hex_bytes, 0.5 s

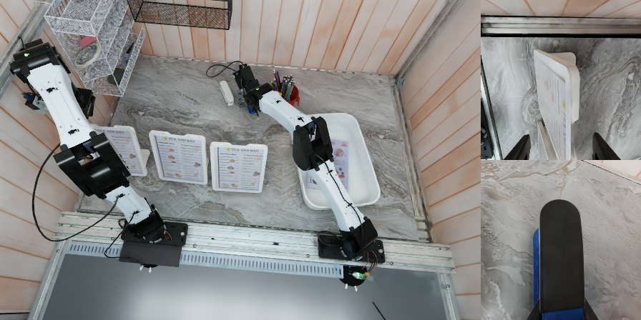R 53 889 747, 1 73 69, 96 -19 19, 28. L -418 668 459, -11 99 8, 9 -7 99, 49. Camera 921, 2 89 46, 100 -2 0

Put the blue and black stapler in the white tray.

9C788D5E3812847815FFF8008067FF80080080079C
